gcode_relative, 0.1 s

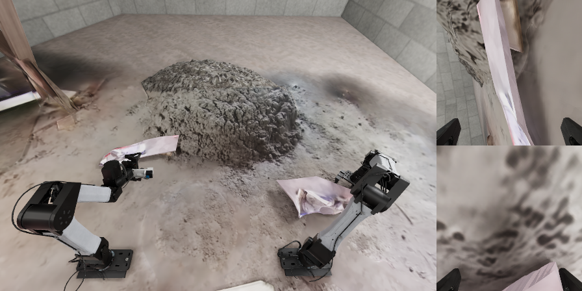R 293 -693 23, -7 8 -99, -76 -65 1, 94. L 420 349 82, 89 -23 -40, -39 7 -92, 94. Camera -94 -36 872, 62 -2 -79, -1 -100 1

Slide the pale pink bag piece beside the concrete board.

T1 G91 G1 X-2.9 Y12.8 Z-0.2 A0.0 B-0.1 C0.3 S94.1
T2 G91 G1 X-0.1 Y-0.1 Z1.5 A0.0 B0.0 C0.0 S94.6
